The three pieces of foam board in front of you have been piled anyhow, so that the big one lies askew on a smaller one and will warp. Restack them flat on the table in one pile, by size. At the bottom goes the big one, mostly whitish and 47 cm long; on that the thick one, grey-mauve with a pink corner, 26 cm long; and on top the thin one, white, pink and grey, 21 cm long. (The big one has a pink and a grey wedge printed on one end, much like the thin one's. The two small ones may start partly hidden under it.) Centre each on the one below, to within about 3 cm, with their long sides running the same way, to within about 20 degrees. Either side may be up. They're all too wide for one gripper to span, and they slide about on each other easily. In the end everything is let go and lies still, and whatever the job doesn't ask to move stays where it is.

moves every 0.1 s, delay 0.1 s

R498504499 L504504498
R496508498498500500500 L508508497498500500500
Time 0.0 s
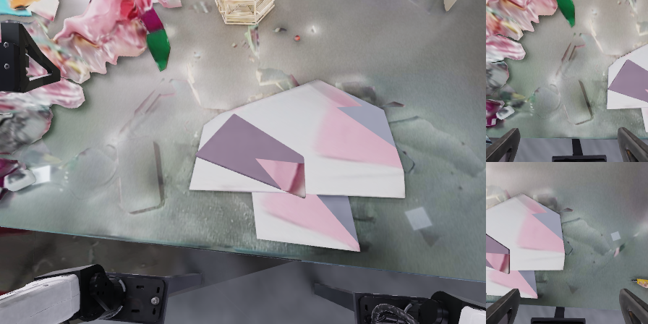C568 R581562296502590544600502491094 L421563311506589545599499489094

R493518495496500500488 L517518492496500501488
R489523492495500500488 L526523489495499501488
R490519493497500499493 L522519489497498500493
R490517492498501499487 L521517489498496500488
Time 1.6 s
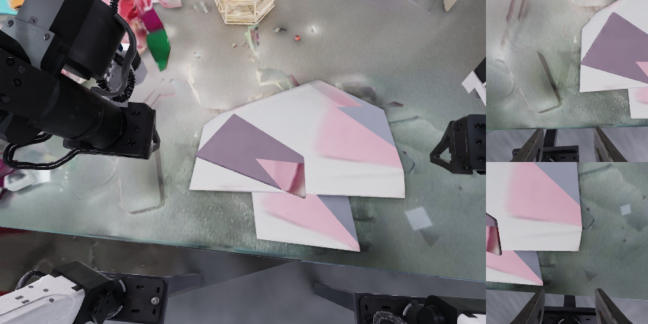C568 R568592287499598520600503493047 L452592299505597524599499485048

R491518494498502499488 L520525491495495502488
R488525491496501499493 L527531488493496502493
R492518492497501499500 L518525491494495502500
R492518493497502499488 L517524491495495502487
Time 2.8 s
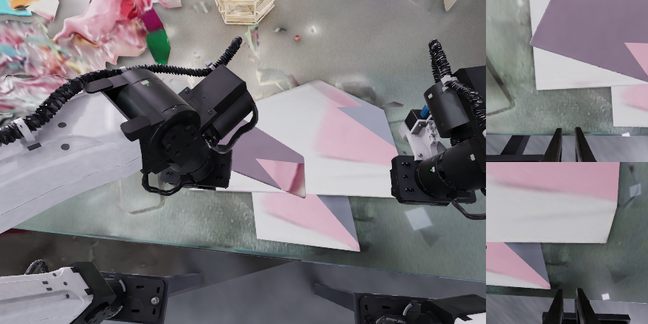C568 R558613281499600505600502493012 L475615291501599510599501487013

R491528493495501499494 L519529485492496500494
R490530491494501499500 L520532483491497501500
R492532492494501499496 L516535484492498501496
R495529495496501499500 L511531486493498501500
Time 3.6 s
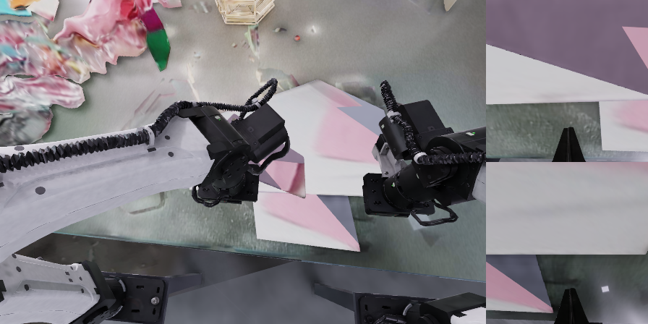C568 R554629279500600499600500492000 L484631288501600504599500489000

R500516496 L497518490496499502500
R500515494 L496517490495499502500
R500511495 L496514490495499502500
R500510495 L496513491495499502500
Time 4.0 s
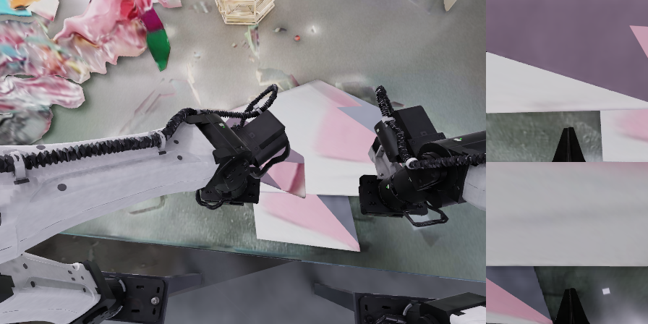C568 R554633279499600500600501492000 L485635288501600504599499489000

R500511494 L496514490495499502500
R500511493497501500500 L495513489495499502500
R500509492497501500500 L494512489495499502500
R500507493497500500500 L494510489495499502500
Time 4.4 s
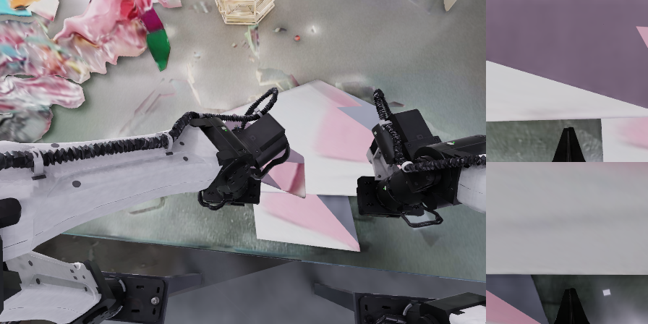C568 R554635280499600500600501492000 L485637288501600504599499489000

R500506493497500499500 L495508490495499502500
R500505492496500499500 L494507489495499503500
R501505491496500499500 L494507489495499503500
R501504491496500499500 L494507489495499503500
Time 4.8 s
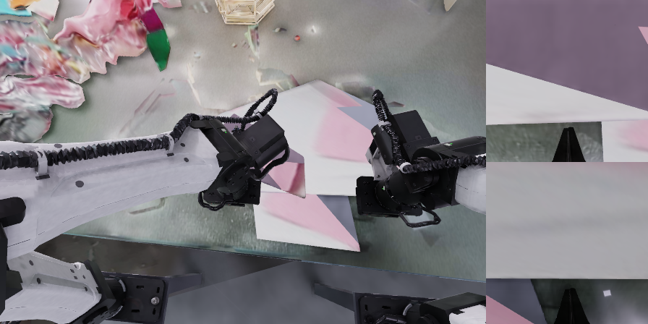C568 R554636280499600501600501492000 L485637288502600505599498489000

R501504491496500499500 L494507489495499503500
R500503492496500499500 L494505490495500503500
R500502493 L495503492496500502500
R500501494 L496501494497500502500
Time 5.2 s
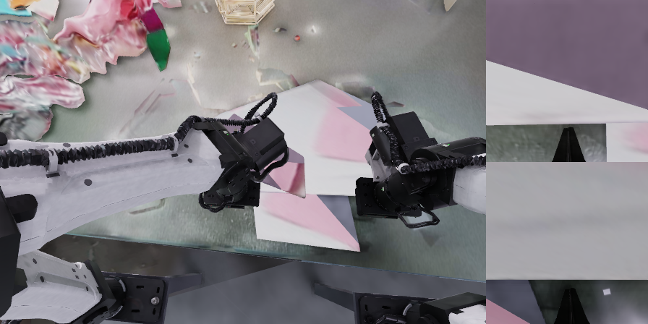C568 R554636280500600500600500492000 L485639287501600502600499490000

R500501494 L496500495
R500501494 L496500496
R500501494 L497500498
R500501494 L498500499
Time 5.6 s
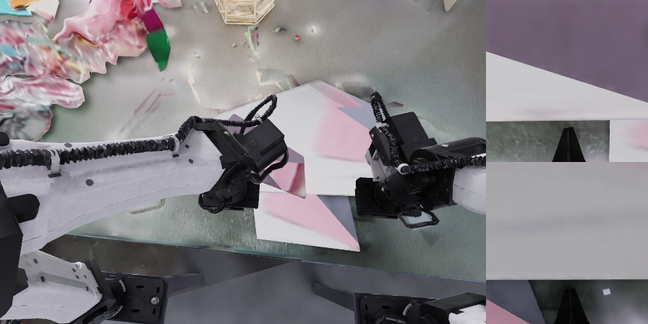C568 R554636280500600500600500492000 L484639286500600500600500490000

R500501494
R500501494
R500501494
R500500494 L500499500
R500499495 L500498500
R500497497 L500497501
R500495499 L501495503
R500495506 L502496509
R500495513 L503496514
R501495521 L505496523
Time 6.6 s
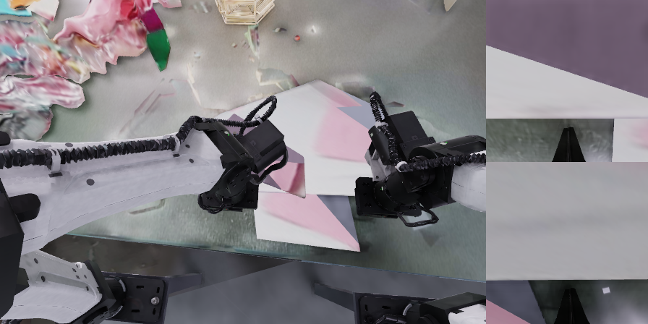C568 R554636280500600498600499492000 L483639285498600499599502490000

R501496528 L507497531
R502496533 L507497538503501497500
R503496536 L507497540503502497500
R503496538503499501500 L506498540504502497500
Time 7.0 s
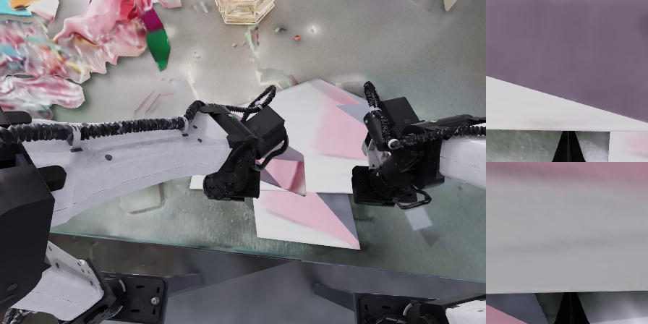C568 R554636285501600494600498491000 L484639290498600496600502492000

R502496538504499502500 L507498541505502497500
R503496537504499502500 L506498540505502498500
R503497536504499501500 L506498540505502498500
R502497533504498501500 L505498537506502498500
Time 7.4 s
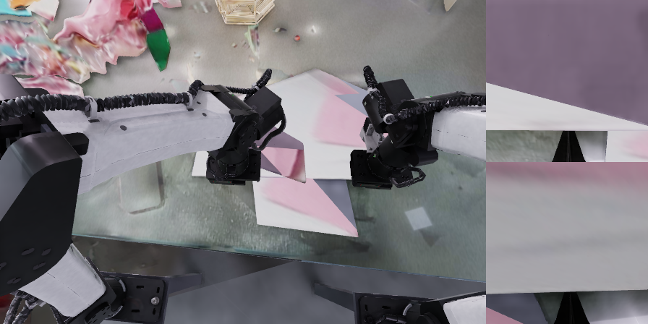C568 R554636293501600493600499491000 L485639298498600495600501492000

R502497529504498501500 L504498534506502498500
R503496523504499502514 L503497528506504498514
R503494519504499503506 L503496525506505497506
R502489514505499505509 L503490520505510494509
